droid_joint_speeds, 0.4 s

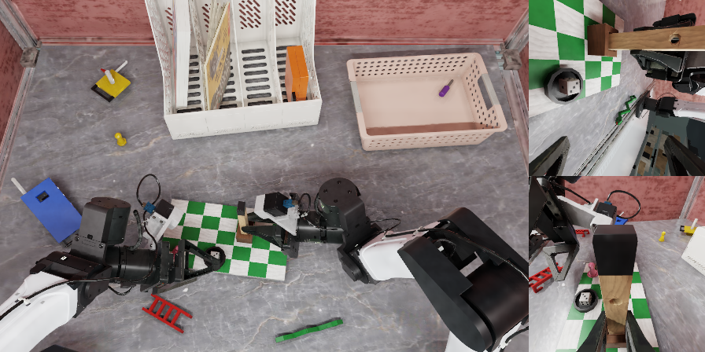R joints 34 110 36 53 -46 -15, 271 30 78, 12 96 -26, 99 -13 -1, 17. L joints -14 69 25 -15 53 -35, 180 110 91, 6 -85 -52, 1 -52 85, 93. Camera 12 -6 847, 42 1 -91, 2 -100 -1

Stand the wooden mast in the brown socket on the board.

[0.01, 0.07, -0.01, 0.09, 0.00, 0.00, 1.00, 0.00, 0.00, 0.00, 0.00, 0.00, 0.00, 0.00]
